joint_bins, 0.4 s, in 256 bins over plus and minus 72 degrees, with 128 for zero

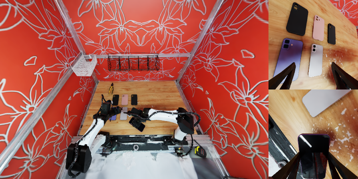R joints 68 98 67 -41 -3 12, 138 43 65, 7 29 -95, 83 -55 -11, 71. L joints -7 52 27 -24 13 -28, 252 229 91, 60 -31 -73, 10 -88 46, 92. Camera -142 51 867, 65 0 -76, -1 -100 -1

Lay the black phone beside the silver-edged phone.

99 108 96 177 99 167 161 123 160 119 205 166 75 255
